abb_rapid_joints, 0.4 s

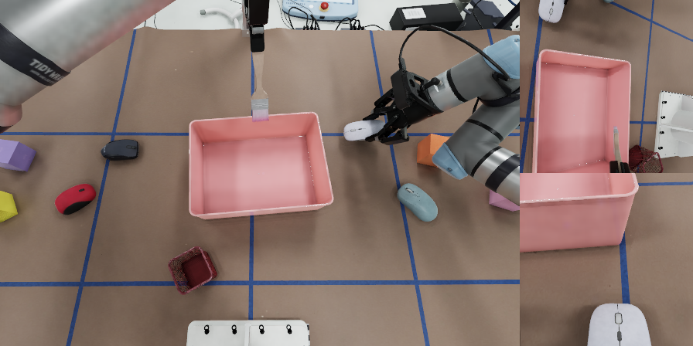R joints 53 -63 62 -24 139 -19, 582 -319 55, 2 50 -87, 100 -2 1, 56. L joints -53 -176 -49 -45 -146 59, 571 -21 355, -52 -5 -85, -85 -11 52, 6. Camera 228 -18 684, 34 -1 -94, -1 -100 1
T_ROB_R: MoveAbsJ [53.0,-63.4,62.3,-23.6,138.7,-18.6], vmax, fine, tool0;
T_ROB_R: g_MoveTo 55.8;
T_ROB_L: MoveAbsJ [-52.8,-176.3,-48.9,-45.1,-146.1,58.9], vmax, fine, tool0;
T_ROB_L: g_MoveTo 6.1;

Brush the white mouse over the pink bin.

T_ROB_R: MoveAbsJ [51.9,-61.9,57.1,-19.4,137.7,-17.9], vmax, fine, tool0;
T_ROB_R: g_MoveTo 15.6;
T_ROB_L: g_MoveTo 0.0;
